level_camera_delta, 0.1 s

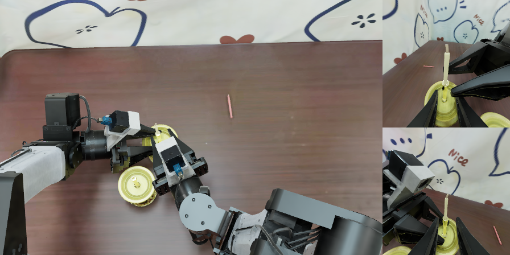R -56 699 217, -44 8 90, 90 -4 44, 33. L -72 734 224, 96 23 14, 15 -6 -99, 33. Camera 825, 0 95 33, 100 0 0

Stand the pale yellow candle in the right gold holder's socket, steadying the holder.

R497486502503501505502 L501486503505502497501
